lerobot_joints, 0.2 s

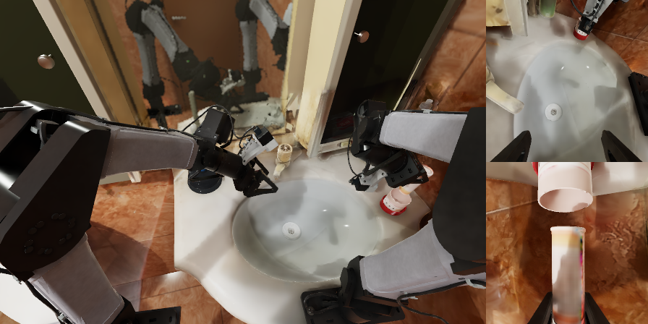R joints -17 85 51 -40 62 -105, 222 -450 151, -14 -87 -47, 98 -17 3, 29. L joints -33 102 60 -10 49 22, 273 -98 112, -9 -85 -53, -94 -10 32, 70. Camera -51 3 557, 66 -8 -75, -11 -99 0
{"right_j1.pos": -17.2, "right_j2.pos": 84.8, "right_j3.pos": 51.5, "right_j4.pos": -40.4, "right_j5.pos": 61.5, "right_j6.pos": -105.3, "right_grip.pos": 32, "left_j1.pos": -33.4, "left_j2.pos": 102.4, "left_j3.pos": 60.2, "left_j4.pos": -9.9, "left_j5.pos": 49.4, "left_j6.pos": 22.5, "left_grip.pos": 76}

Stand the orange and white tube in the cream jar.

{"right_j1.pos": -17.0, "right_j2.pos": 86.7, "right_j3.pos": 49.5, "right_j4.pos": -35.5, "right_j5.pos": 64.6, "right_j6.pos": -106.7, "right_grip.pos": 28, "left_j1.pos": -33.4, "left_j2.pos": 102.4, "left_j3.pos": 60.2, "left_j4.pos": -9.9, "left_j5.pos": 49.4, "left_j6.pos": 22.5, "left_grip.pos": 76}
